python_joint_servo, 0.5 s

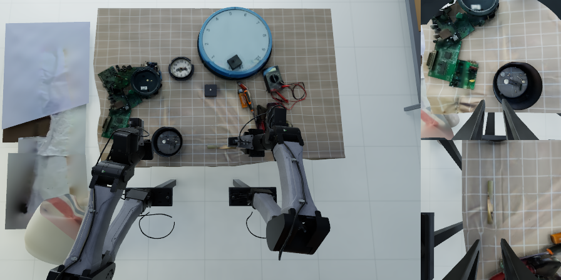R joints -6 81 55 -66 -25 -96, 223 -176 93, 0 43 -90, 100 0 0, 36. L joints -11 57 46 -54 -5 -9, 228 208 125, 42 2 -91, -1 -100 -3, 31. Camera 161 -44 823, 11 0 -99, 0 -100 0
right.servo_j([-0.102, 1.414, 0.957, -1.148, -0.432, -1.683])
right.gripper.move(0.036)
left.servo_j([-0.189, 0.989, 0.798, -0.946, -0.085, -0.151])
left.gripper.move(0.031)

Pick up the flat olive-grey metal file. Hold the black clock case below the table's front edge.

right.servo_j([-0.142, 1.398, 0.986, -1.227, -0.434, -1.731])
left.servo_j([-0.203, 0.974, 0.839, -1.015, -0.103, -0.158])
left.gripper.move(0.032)
